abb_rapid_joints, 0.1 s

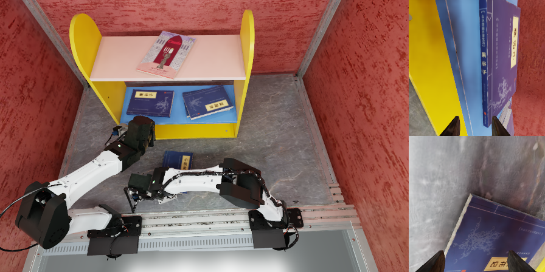R joints 79 120 91 -52 17 -30, 136 110 56, 32 9 -94, 90 28 33, 60. L joints -32 75 45 -6 -25 -102, 357 165 171, 84 -3 -54, 54 -11 84, 31. Camera -125 -50 919, 49 0 -87, -4 -100 -2
T_ROB_R: MoveAbsJ [78.6,119.7,91.3,-52.0,17.0,-30.3], vmax, fine, tool0;
T_ROB_R: g_MoveTo 60.4;
T_ROB_L: MoveAbsJ [-31.8,75.2,44.5,-5.8,-24.8,-102.1], vmax, fine, tool0;
T_ROB_L: g_MoveTo 31.4;

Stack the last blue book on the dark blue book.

T_ROB_R: g_MoveTo 61.3;
T_ROB_L: MoveAbsJ [-32.4,74.9,44.0,-4.3,-28.9,-102.5], vmax, fine, tool0;
T_ROB_L: g_MoveTo 31.8;
